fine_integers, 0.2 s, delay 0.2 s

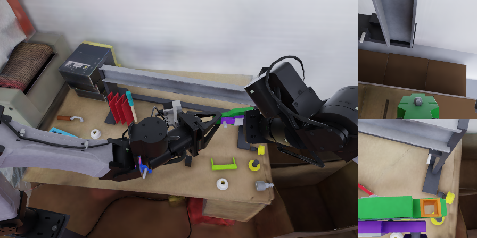R 266 -168 250, 59 11 -80, 21 -98 2, 7. L 272 -75 237, 68 -73 -2, 13 9 99, 24. Camera -49 -39 673, 57 10 -81, 17 -99 0
26603,-16850,25000,-29209,-3160,-9840,731,27231,-7474,23702,14485,7073,4603,2388

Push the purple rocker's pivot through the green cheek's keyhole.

27255,-16348,24975,-25589,264,-8700,0,26092,-8257,24370,14358,6723,4214,984
